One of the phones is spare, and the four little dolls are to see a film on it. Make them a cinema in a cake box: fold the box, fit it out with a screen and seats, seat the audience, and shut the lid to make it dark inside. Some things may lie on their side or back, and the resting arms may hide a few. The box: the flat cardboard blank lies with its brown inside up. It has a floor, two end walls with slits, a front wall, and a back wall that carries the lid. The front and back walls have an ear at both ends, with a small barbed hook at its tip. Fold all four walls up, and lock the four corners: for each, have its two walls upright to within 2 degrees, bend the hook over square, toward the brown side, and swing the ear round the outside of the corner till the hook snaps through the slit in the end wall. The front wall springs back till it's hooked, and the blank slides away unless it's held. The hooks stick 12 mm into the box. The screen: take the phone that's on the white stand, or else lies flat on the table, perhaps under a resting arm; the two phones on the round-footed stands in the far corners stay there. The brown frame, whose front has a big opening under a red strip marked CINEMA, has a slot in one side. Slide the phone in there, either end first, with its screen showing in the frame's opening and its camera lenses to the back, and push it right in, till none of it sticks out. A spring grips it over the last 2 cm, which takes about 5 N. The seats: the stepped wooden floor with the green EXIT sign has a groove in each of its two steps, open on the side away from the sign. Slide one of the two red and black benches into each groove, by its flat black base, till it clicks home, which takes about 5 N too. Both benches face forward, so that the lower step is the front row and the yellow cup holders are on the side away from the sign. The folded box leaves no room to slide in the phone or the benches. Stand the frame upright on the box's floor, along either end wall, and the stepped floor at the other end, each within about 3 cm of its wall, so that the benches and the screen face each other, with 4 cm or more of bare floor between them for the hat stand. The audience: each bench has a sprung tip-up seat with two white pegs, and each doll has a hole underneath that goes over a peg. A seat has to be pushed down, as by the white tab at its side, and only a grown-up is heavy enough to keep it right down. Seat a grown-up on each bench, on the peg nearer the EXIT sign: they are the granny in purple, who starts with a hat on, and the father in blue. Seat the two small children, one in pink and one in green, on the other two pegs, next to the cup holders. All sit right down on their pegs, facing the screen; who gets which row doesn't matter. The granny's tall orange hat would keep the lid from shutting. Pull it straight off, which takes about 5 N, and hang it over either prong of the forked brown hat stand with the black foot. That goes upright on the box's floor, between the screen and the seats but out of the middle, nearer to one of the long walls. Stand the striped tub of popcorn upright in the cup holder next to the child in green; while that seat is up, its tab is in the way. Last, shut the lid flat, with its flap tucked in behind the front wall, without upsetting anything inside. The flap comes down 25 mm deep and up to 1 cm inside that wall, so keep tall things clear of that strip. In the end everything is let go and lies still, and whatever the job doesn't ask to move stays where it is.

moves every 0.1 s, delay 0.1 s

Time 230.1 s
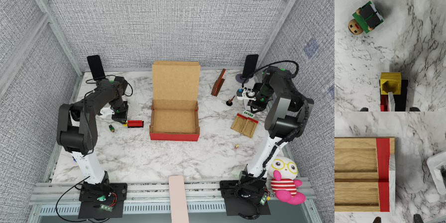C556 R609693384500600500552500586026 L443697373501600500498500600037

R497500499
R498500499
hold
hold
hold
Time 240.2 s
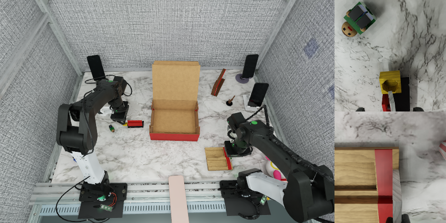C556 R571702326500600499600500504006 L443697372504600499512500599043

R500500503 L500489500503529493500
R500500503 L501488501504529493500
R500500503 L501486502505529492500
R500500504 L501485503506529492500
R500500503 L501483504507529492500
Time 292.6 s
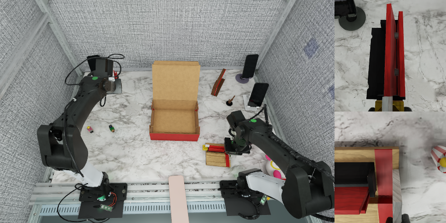C556 R571702329500600500600500490006 L436665395493578562600504507023

L538509465489517500490
L539509465489518500490
L539510464489518500490
L538510465490518500490
L538510465490518500490
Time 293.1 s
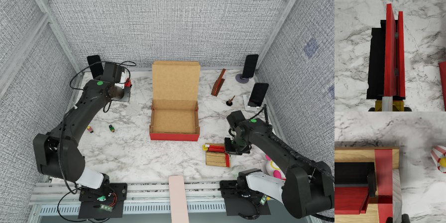C556 R571702329500600500600500490006 L449664384504582557599504487023

L538509464491518500490
L537509465491518499490
L537509464492518499490
L537508464492519499490
L537508464493518499490
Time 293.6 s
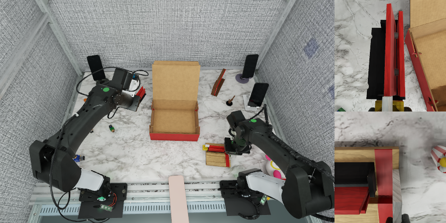C556 R571702329500600500600500490006 L463665371519585549593501463023

L537508464493518499490
L537508464494518498490
L536508465494518498490
L536508466495518498490
L537507466496519498490
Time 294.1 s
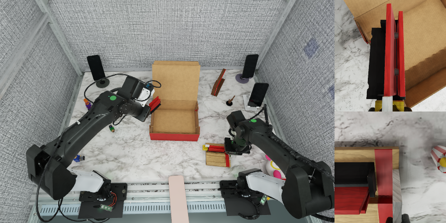C556 R571702329500600500600500490006 L476665360531585542583497444023

L536507466496518498490
L537505467497518497490
L538504468499518496490
L537503469500518495490
L539502470501518494490
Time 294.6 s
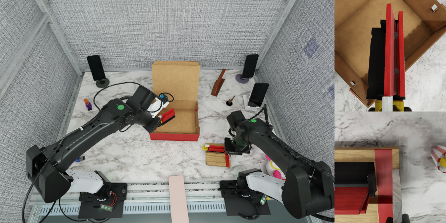C556 R571702329500600500600500490006 L488666347542585532568494427023

L540501471501517493490
L540501472502517493490
L540501471502517493490
L541500471503517493490
L541498472504517492490
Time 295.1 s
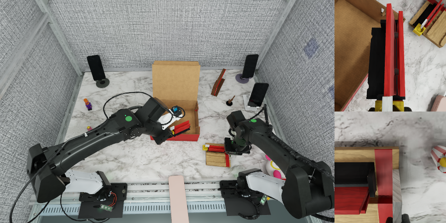C556 R571702329500600500600500490006 L501667335554581523550492414023

L539499474504515492490
L536500476504514493490
L534501478504513493490
L533502479503512494490
L530510482503511495490
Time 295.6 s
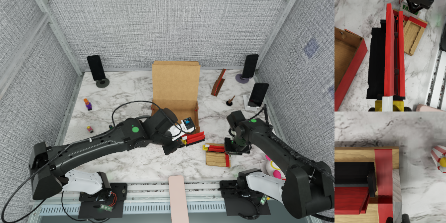C556 R571702329500600500600500490006 L513665325564575517533493406023

L527517484502510495490
L520530490501507497490
L515537494500505498490
L513542497500503498490
L513544497501503498490
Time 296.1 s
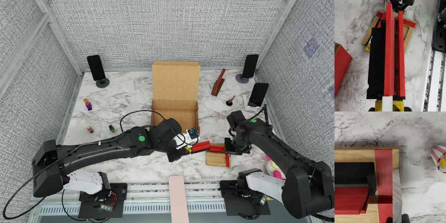C556 R571702329500600500600500490006 L517676320567573513525494403023

L513543498501503497490
L513532499501503497490
L513527499501502496490
L513522499501502496490
L511522498501502497490
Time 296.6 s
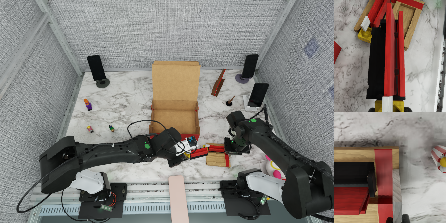C556 R571702329500600500600500490006 L518690320567573513525494403023

L510522498
L509518497
L508516497
L507515496
L507514496
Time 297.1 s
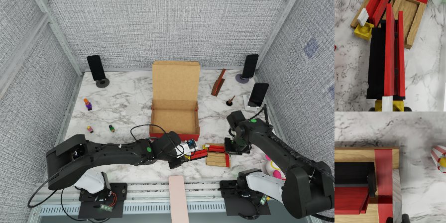C556 R571702329500600500600500490006 L519696321569571514525495403023

L506515496
L506516496
L505515496
L505512495
L504509495
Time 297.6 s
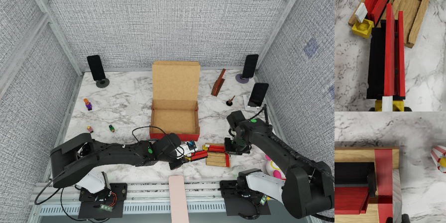C556 R571702329500600500600500490006 L519699321569571514524495403023

L504507495
L504508495
L503508495
L502508495
L501505497
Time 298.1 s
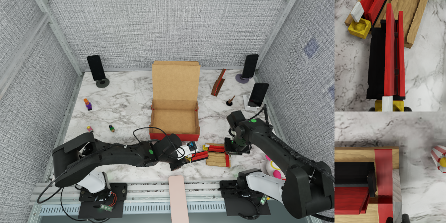C556 R571702329500600500600500490006 L520700320569571513524495403023

L501502499
hold
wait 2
L500501499
L500503499
L500505499499500501490
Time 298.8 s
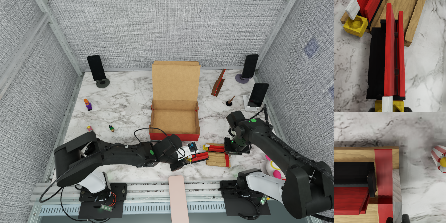C556 R571702329500600500600500490006 L520701320569571512523495403023

L499507499
L499507499499500502490
L500506499
L500503499
hold
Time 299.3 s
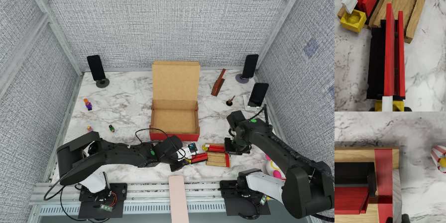C556 R571702329500600500600500490006 L520703320568572512523494403023

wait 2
L500502500
L499503500
L499504500
L499506500
L499506501
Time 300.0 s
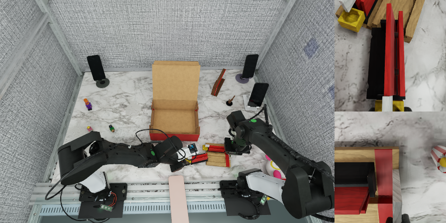C556 R571702329500600500600500490006 L520704319568572512523494403023

L500506501
L499504501
L499502501
hold
hold
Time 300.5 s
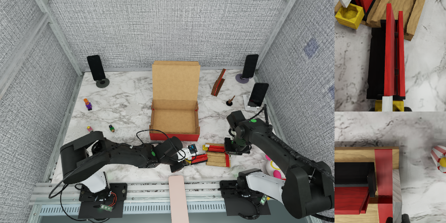C556 R571702329500600500600500490006 L520705319568572512523494403023

L499501498
L498500495
L499500493
L499499492
L498499493
L497499494
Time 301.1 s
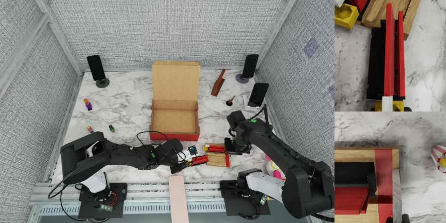C556 R571702329500600500600500490006 L520706318569572512522495403023

L498499495
L498499496
L499499496
L500499496
L501499498500501502490
L502499500
L502499500
L502499499
L502499499
L502499499
L502499499
L502499499
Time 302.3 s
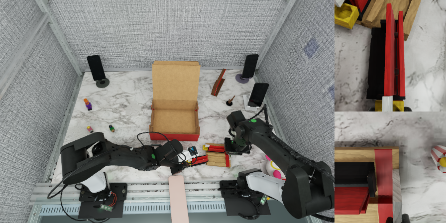C556 R571702329500600500600500490006 L521706318568572513523495403023

L502499499
hold
hold
hold
L501500501502504501490
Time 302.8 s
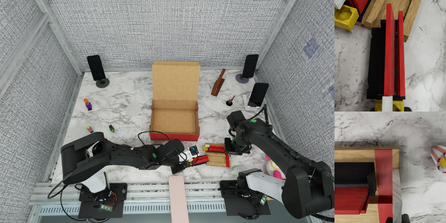C556 R571702329500600500600500490006 L521705318567573512523495403023

L501500503504507501490
L501500505505510501490
L500500507504513501490
L501500507502514500490
L501500506501514500490
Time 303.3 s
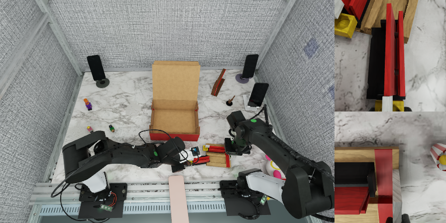C556 R571702328501600500600499490006 L522705320568573509512501401023

L502501505501513500490
L503501504500511500490
L504500504499510500490
L504500504498510500490
L503501503498508499490
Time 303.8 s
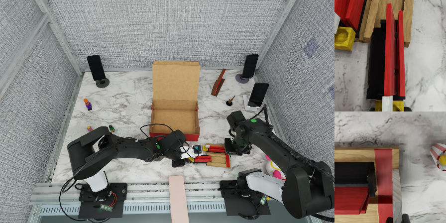C556 R571702328501600500600499491006 L524705322568573502500503400023

L501501501498506499490
L498501500498503499490
L498500499
L498500499
L498500499
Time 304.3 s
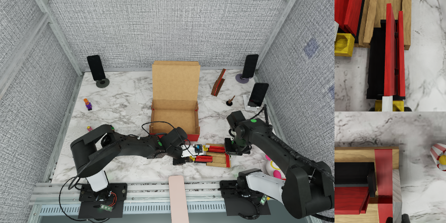C556 R571702328501600500600499491006 L525705323568573499496503400023

L498500498
L499501498
L499500498
L499500498
L499501498
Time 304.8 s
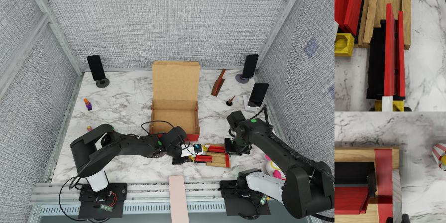C556 R571702328500600500600500491006 L525705323569573498495502400023

hold
L500501498
hold
L500500500500501500490
L500499502500502500490
L501498503500504500490
L502498504500504500490
L503497502500504500490
L505497500
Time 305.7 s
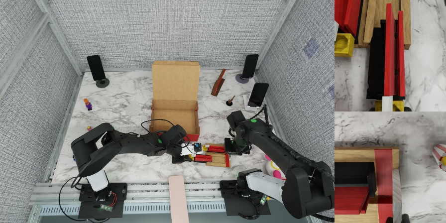C556 R571702328500600500600500491006 L524705324568573495492500400023

L506496500
L507496500
L509496501
L512496500
L514496500
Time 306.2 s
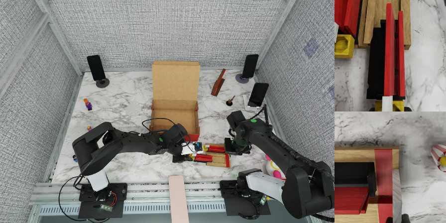C556 R571702329500600500600500491006 L525705325568573494491499400023

L516496500
L518496499
L520496499
R498500501 L521496499
R498501501 L523496498502499498490
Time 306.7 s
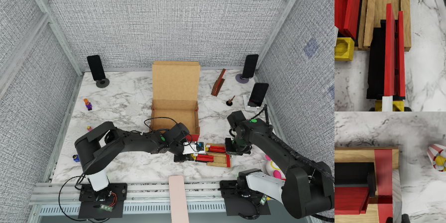C556 R572702328502600500599498490006 L527705325567574493490499400023

R497501501 L522496498502499497490
R497501501 L523496498502498497490
R497501501 L521496498501498497490
R497501501 L519496499501498497490
R497501501 L518496499501498497490
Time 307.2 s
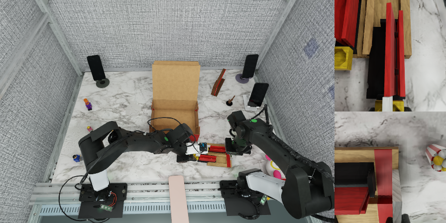C556 R572702328502600500599498490006 L530705324566574493490500401023

R497501501 L517496499501498497490
R497501501 L516496499501498497490
R497501501 L516496499501498497490
R497501501 L515496499501498497490
R497501501 L515496499501498497490
R497501501 L515496499501498497490
R497501501 L515496499501498497490
R497501501 L515495499501498497490
R497501501 L515495499501498497490
R497501501 L515496499501498497490
R497501501 L515495499501498497490
R497501501 L515496499501498497490
R499501500 L512496500501498497490
R501501500 L509496501501498497490
L509496501501498497490
L507497501501498497490
L505498501502498497490
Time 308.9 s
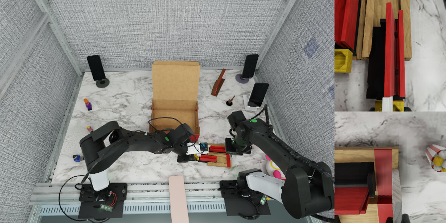C556 R572702329502600500600498490006 L530705324566574493490500401022

L502498501502499497490
L500499502502499497490
L500499502502499497490
L500498501501499497490
L500498501
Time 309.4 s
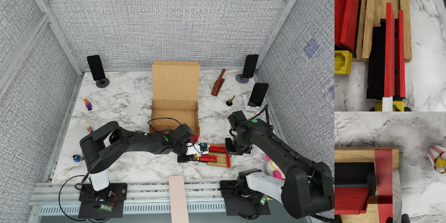C556 R572702329500600500600500491006 L530705324567574493490500401022

L500498501
L500498500
L501498500
L500497500
L500497501
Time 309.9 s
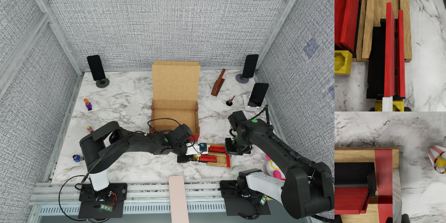C556 R572702329500600500600500491006 L530706324568573493490500400022

L500497501
L500497501
L500497501
L500497500
L500497500
L501498501
L501498502501499501490
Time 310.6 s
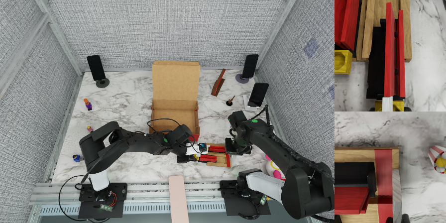C556 R572702329500600500600500491006 L530706324569573493491500400022

L502498501
L502498501
L503498502
L504498501
L505497501
L507497501
L509497501
L511497501
L512497501
L514497501
L515497501
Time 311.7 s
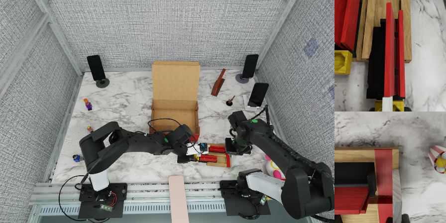C556 R572702329500600500600500491006 L530705324568573494492499400022

L517498501
L517498502
L516498502
L514498502
L514498502
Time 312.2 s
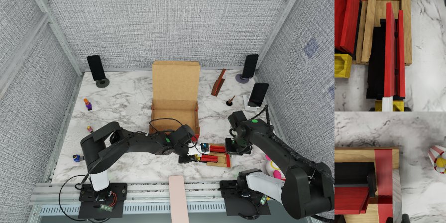C556 R572702329500600500600500491006 L531705324567574494492500400022

L514498502
L513498502
L511498502
L509498501
L508498501
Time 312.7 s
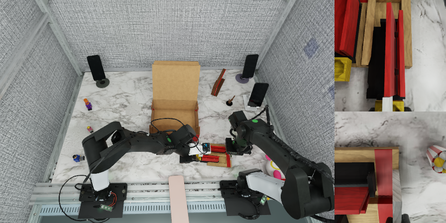C556 R572702329500600500600500490006 L533705324567574494491500400022

L506498501
L502498502
L499498502
L499498502
L499498501
L499498501
L499498502
L499498501
L499498501
L499498501
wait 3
